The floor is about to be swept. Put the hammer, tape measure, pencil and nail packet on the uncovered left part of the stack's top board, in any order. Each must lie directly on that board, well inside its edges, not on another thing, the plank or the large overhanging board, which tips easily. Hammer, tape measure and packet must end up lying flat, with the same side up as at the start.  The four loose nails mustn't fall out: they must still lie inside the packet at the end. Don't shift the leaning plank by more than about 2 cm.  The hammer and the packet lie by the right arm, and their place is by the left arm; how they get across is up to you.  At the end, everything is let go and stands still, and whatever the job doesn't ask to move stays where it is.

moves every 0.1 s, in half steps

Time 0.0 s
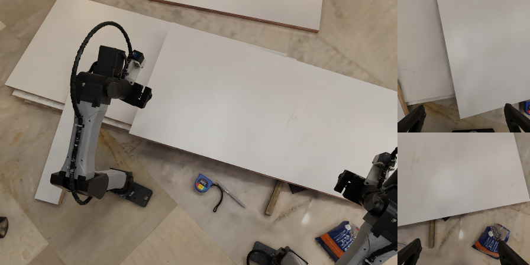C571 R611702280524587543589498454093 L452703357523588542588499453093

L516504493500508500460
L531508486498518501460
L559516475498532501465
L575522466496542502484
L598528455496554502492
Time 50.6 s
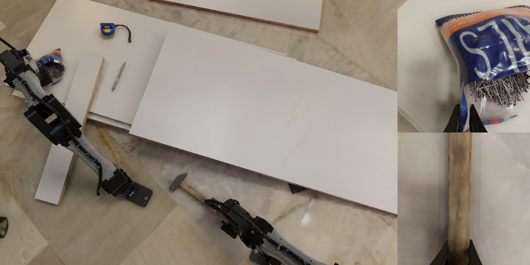C571 R522774263470592524560499580022 L344755398480586547592499540012

R484496507503498507490 L494492505501494502490
R484496507503498507490 L494492505501494502490
R484496509503498507490 L494492505501494502490
R485496507503498507490 L493492503501494502490
R484496507503498507490 L494492505501494502490
R484496507503498507490 L494492505501494502490
R485496507503498507490 L494492505501494502490
R484496507503498507490 L493492503501494502490
R484496507503498507490 L494492505
R485496507503498507520 L494492505501494502520
R485496507503498507520 L494492505501494502520
R485498507502498505517 L494492505501494502516
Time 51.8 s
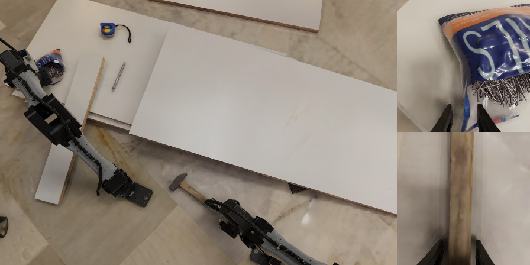C571 R522775263468592524559499581040 L343755398479586546591500541031

R490494507 L496492506
R492494506 L497492508
R492492506 L499492507
R494480505 L502472504
R495468504 L505452498
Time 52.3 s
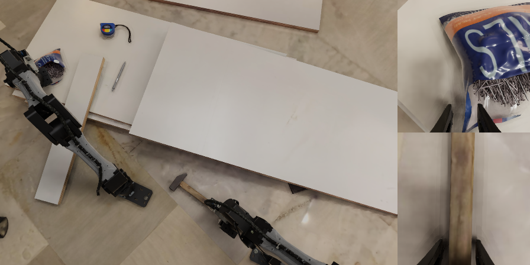C571 R522775263468592524559499581040 L344756397479587545591501542031

R497448503 L512414488
R495428504 L514376483506498504500
R497410503 L528330474509500505500
R504404498 L541298464511504506500
R512402492499502498500 L587312454509516505500
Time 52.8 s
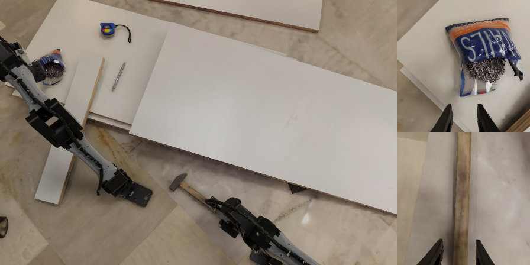C571 R520763264465590526558499581040 L346741394479587544591500542031

R520402491 L630344447505530502500
R532404494496508495500 L672406448500544496521
R544404500496514495500 L697452461499554494521
R565414512496524495500 L703480469498560495511
R580422521496530495500 L697482474500560496500
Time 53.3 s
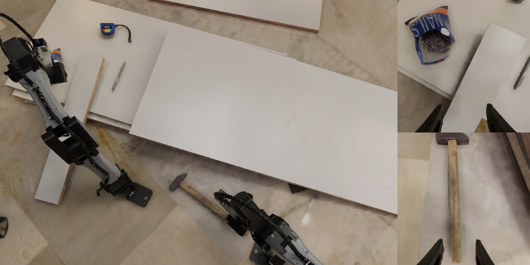C571 R527744267468590530566499575040 L379723383492588547599501515052

R596444531496538495500 L689474475505560498500
R601458538494542496500 L687470472508560499500
R604470540495546498500 L688470465508560499500
R602472541497546499500 L687472461505562498500
R599474534499546498500 L684476456505562498500
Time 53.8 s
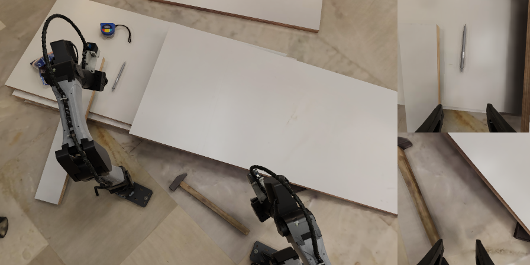C571 R549739277482591536588499547040 L417721377511588546597501474052

R594476528500546500500 L682480450503564497500
R592476518500548500500 L680484442500566496500
R593476511500548500500 L678482437500566496500
R590478501502550499500 L674484427500568496500
R592478493502550499500 L671486422500572496500
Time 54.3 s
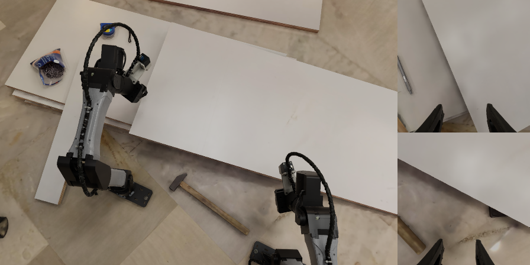C571 R567738280494592539598499517040 L450721368528589536577501436052

R590480485502552499500 L659486410500574496500
R589480479504552498500 L649488403500576496500
R585480474504552498500 L628490389500578496500
R581480474504550498500 L610492380498580496500
R572484476501546497500 L579498365498582496500
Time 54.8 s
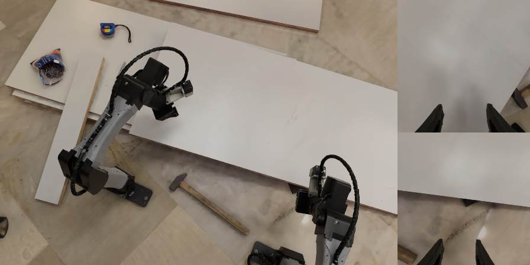C571 R585737277507592539599500483040 L479722349540590516535501406052

R567484478501542497500 L555500352498582496500
R557484481501534497500 L523504333498584496500
R552484485501532497500 L505502322498584496500
R542482490503524497500 L488512319498584496500
R534480493502520495500 L479522318497582497500
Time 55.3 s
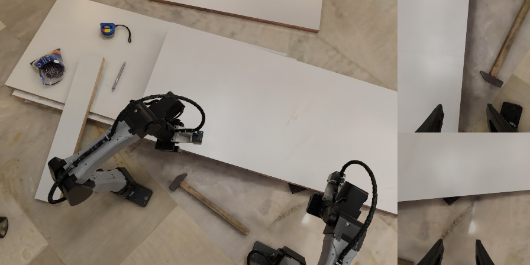C571 R596738272514592535592500461040 L485727315540591491474501403052

R523478498504514494500 L480552340497570497500
R517478503504510494500 L485574362496560495500
R513478505504508494500 L502596403496540495500
R513478505504508494500 L518602433498528490500
R513476505504506494500 L534596465499512487500
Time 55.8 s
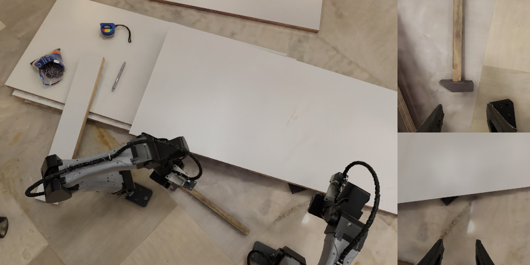C571 R597738272515593535591501459040 L479748291527593475441496419052

R511476504506506493500 L543586483499504483500
R511476504506506493500 L547560496500498480500
R511478504504506494500 L545544497501498482500
R511478504504506494500 L539516498500498485500
R511478504505506496500 L531498497500498487500
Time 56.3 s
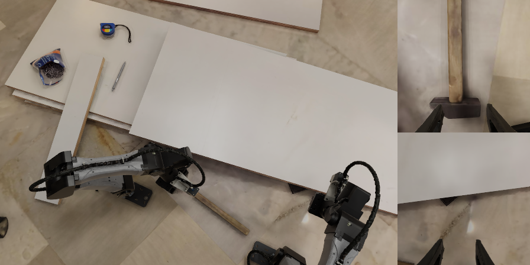C571 R598738272515593534591500458040 L482762290530592475440498420052

R511478504505506496500 L523490498499496489500
R511478504504504494500 L514490498499498492500
R511478504504504494500 L509492496
R511478504504504494500 L507492497
R511478504504504494500 L506492495
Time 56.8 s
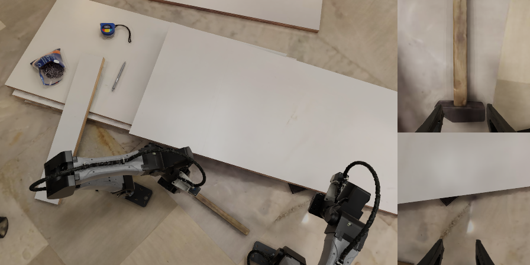C571 R598738272516593534591500458040 L484762290533591476440500420052

R511478504504504494500 L506490495
R511478504504504494500 L505490496
R508482503505504496500 L505490496
R504490500 L505490496
R501496497 L505490496
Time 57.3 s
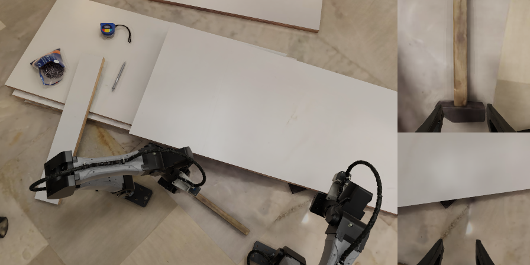C571 R599736273518592536591500457040 L485761290533591476440500420052

R501496497 L505490496
R501496497 L505492496
R501496497 L505492496
R501496497 L505494496
R501496497 L505494496
R501496497 L505494496
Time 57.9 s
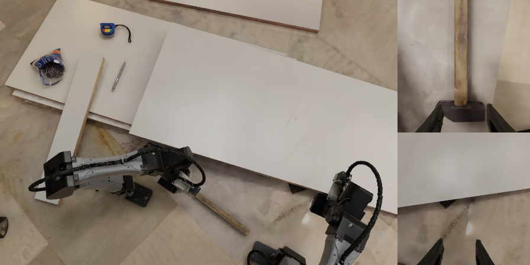C571 R599735272518591536590500457040 L485761290534591476441501420052

L505494496
L505494496
L505494496
L505494496
L505496496
L505494496
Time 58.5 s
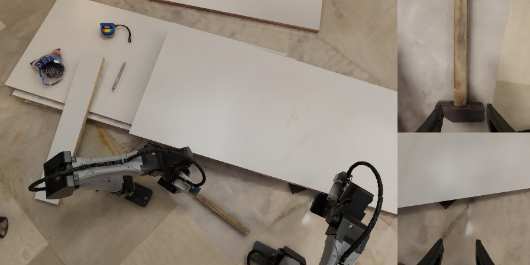C571 R599735272518591537590499456040 L485761290534591476441500419052

L504496498
L504496498
L504496498
L512510497
L519524494
L526542490
L526558490499502503500
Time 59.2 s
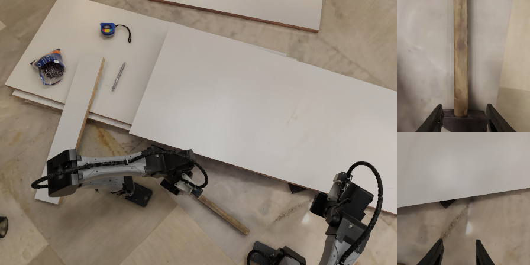C571 R599735272518591536590499456040 L487764288534591474440500420052

L527556492
L530548493
L526536495
L521530497
L517526499
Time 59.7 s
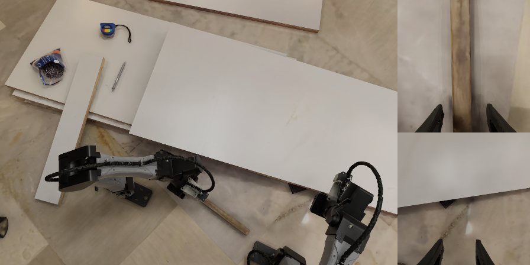C571 R599735272518591536590499456040 L492771286533590473439499421052

L513528499
L507524501
L500520504
L497514508504498500460
L494514507503498503460
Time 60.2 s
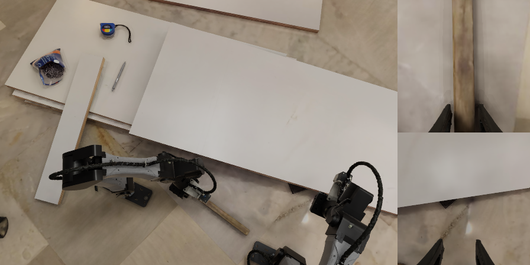C571 R599735272518591536590499456040 L494773285535590473439500421027

L493512508503498503467
L493512508503498503479
L493512508503498503479
L492512506503500503479
L492512506
L492512506
L493512508
L493512508
L494512505
L493512503
L494512505
L492512506
L492512506
L494512505
L494512505
L494512505
L494512505
L492492506
L494470505
L494432505
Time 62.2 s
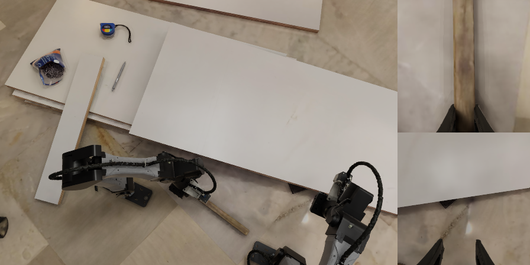C571 R599735272518591536590499456040 L494773285535590473439499421022

L497394503
L506352504
L513326500501500493490
L506318499
L495320498
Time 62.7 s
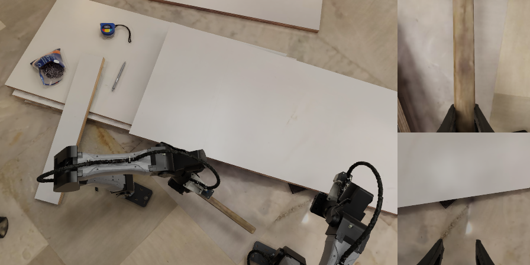C571 R599735272518591536590499456040 L495746286535590475440501420022

L483326510499494503490
L478330523499488503490
L477352565497470503490
L475374604497454503490
L473414638495438504490
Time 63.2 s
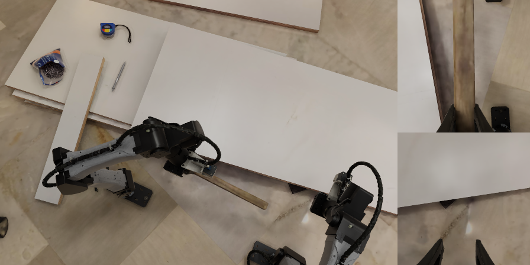C571 R599735272518591536590499456040 L495717299539590482456501410022

L474440650496432502490
L474458655497430499490
L477462658498428496490
L468460655503424492490
L457460656505422491490
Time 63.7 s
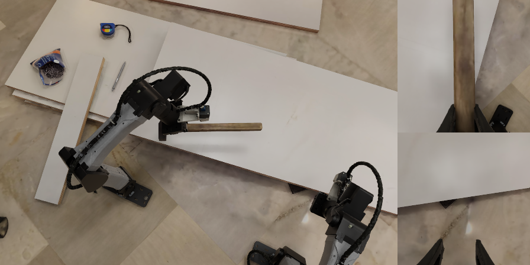C571 R599735272518591536590499456040 L488714332539592500506497400022

L433460652507420492490
L421460650509420491490
L400464642511420491490
L386468636512422492490
L373468626515424493490
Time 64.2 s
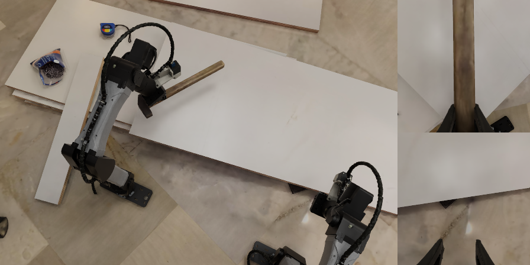C571 R599735272518591536590499456040 L468713359533593519557497418022

L366468620515428493490
L362468616517430494490
L357468616518430496490
L367492609519436498490
L375512603517440499490
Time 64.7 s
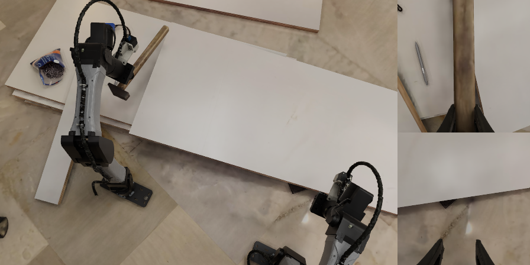C571 R599735272518591536590499456040 L439716380520592533589497454022

L412554577517456499490
L443588559515470500490
L474608538515484500490
L486594537524490500490
L492566545533494500490
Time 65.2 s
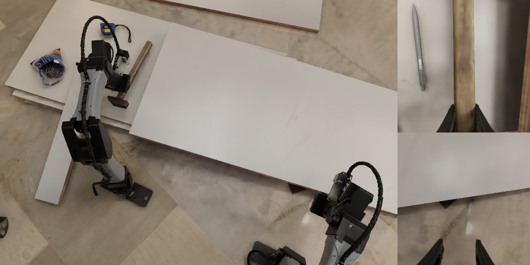C571 R599735272518591536590499456040 L431746382515595527595494468022

L490544551536496501490
L491516552537496503490
L490512540528496503490
L491510528521496502490
L492510521516496501490
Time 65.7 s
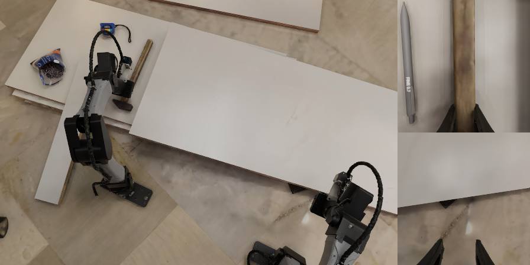C571 R599735272518591536590499456040 L430756387515591538595498468022

L491500515512496501490
L492498512509496500490
L492500512507496501490
L492498512505496502490
L492498512504496500490
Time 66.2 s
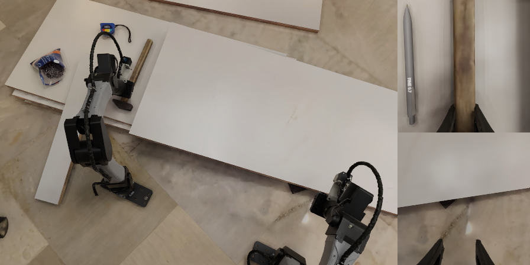C571 R599735272518591536590499456040 L430757387514591540595499468022

L492498512
L492498512
L492500512
L492498512
L494498511
L494498511
L494498511
L494498511
L494498511504498500520
L494498511504498500520
L493498510504498500517
L496500500
L498504495
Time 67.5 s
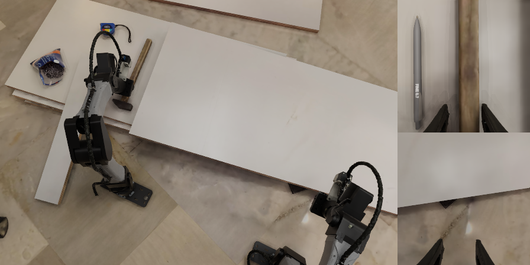C571 R599735272518591536590499456040 L430756390514589544595501469040

L499504492
L498488486
L496470482
L496440476
L493408475
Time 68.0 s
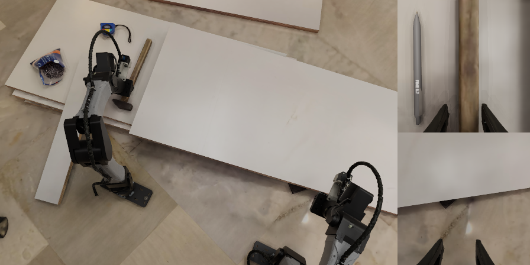C571 R599735272518591536590499456040 L429755389514590542595500470040

L491376471
L492364462
L491382441
L489404424491504500500
L488436406488504499500
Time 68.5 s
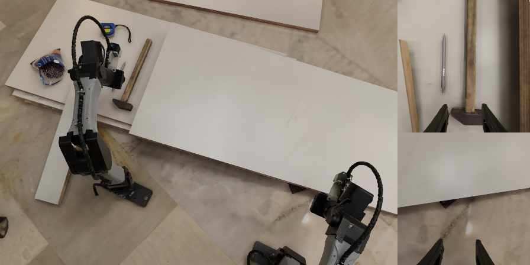C571 R599735272518591536590499456040 L426732385512588546596502472040

L487452405490506498500
L491466414493506499500
L496480423493508499500
L504494441492508497500
L508500459492508497500
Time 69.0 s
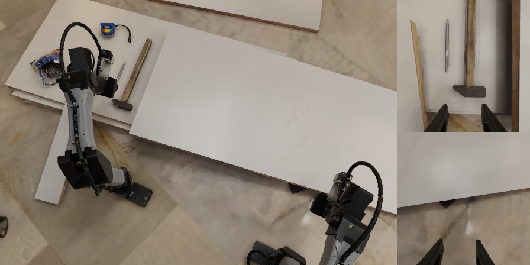C571 R599735272518591536590499456040 L422727374511589545596502472040

L509498472494506496500
L511496475495506498500
L510496478497506497500
L510496478497506497500
L508496479497504497500
L508494479497504497500
L508494479
L508494479
L508494479
L508494479
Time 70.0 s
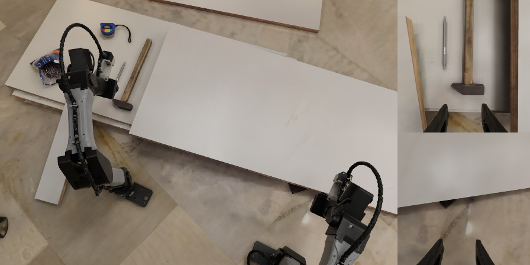C571 R599735272518591536590499456040 L423727373512589543596501471040

L507494481
L505494487
L503498492
hold
hold
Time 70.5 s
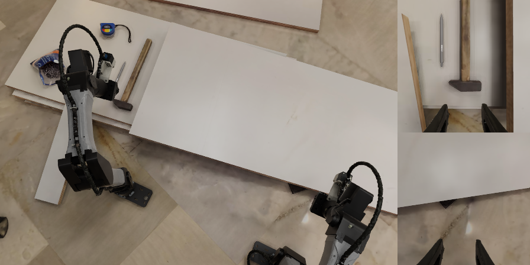C571 R599735272518591536590499456040 L424727371514590542595500470040

hold
hold
hold
hold
hold
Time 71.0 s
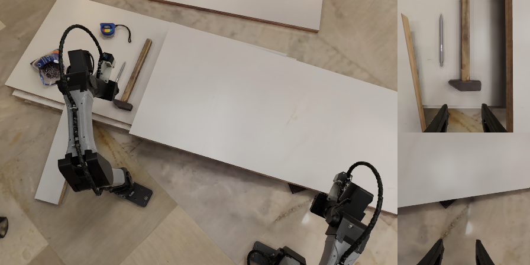C571 R599735272518591536590499456040 L424727371514590542595500470040

hold
hold
hold
hold
hold
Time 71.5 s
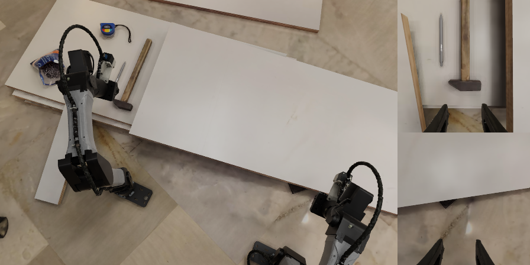C571 R599735272518591536590499456040 L424727371514590542595500470040

done
